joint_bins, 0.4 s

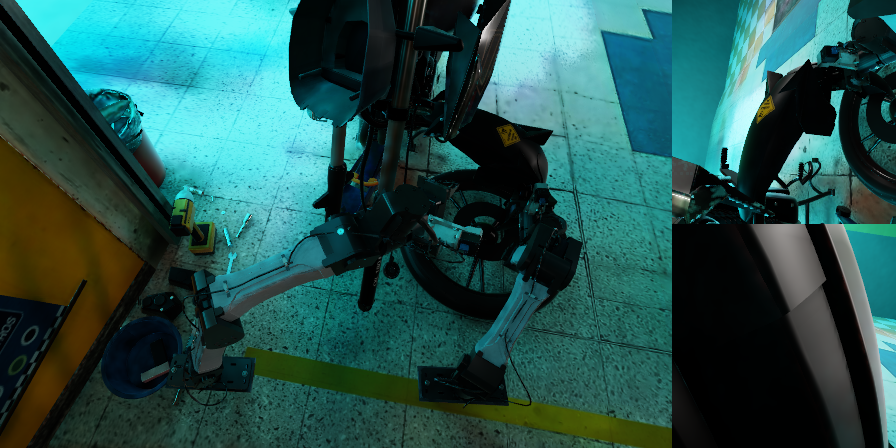R joints -30 147 73 83 -23 -5, 543 -551 371, 98 -12 14, -14 -98 15, 75. L joints -66 114 124 -30 -11 63, 269 -204 676, 56 -76 -33, -50 1 -87, 92. Camera -105 -13 1268, 49 3 -87, 5 -100 -1

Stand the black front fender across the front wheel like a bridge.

126 118 130 129 131 143 86 128 128 128 128 128 128 255
